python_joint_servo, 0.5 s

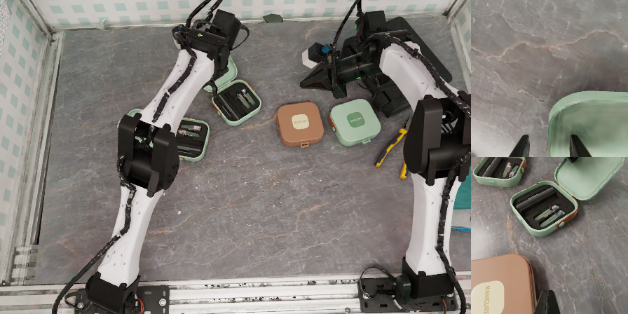R joints 6 135 113 -55 -55 -75, 480 -124 85, 5 82 -57, 100 -6 0, 0. L joints -24 148 141 -67 -24 -55, 532 140 60, 39 28 -88, 57 -82 -1, 35. Camera -20 47 880, 37 1 -93, -3 -100 -2
right.servo_j([0.099, 2.361, 1.974, -0.953, -0.959, -1.317])
right.gripper.move(0.000)
left.servo_j([-0.427, 2.588, 2.455, -1.173, -0.423, -0.968])
left.gripper.move(0.035)

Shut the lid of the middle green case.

left.servo_j([-0.427, 2.576, 2.444, -1.165, -0.417, -0.968])
left.gripper.move(0.000)
